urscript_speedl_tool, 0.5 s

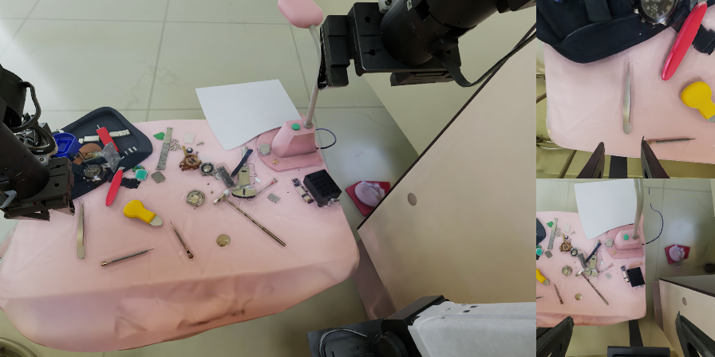R 133 214 305, -9 88 47, 98 -1 19, 92. L -291 452 233, 1 100 5, 95 -2 31, 30. Camera 531, 8 81 58, 100 -10 0

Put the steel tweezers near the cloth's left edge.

speedl(in_tool([0.000, 0.000, 0.000, 0.00, 0.00, 0.00]), a=5) # right
rq_move(0) # right
speedl(in_tool([-0.001, 0.002, 0.033, 0.01, -0.06, -0.02]), a=5) # left
rq_move(171) # left
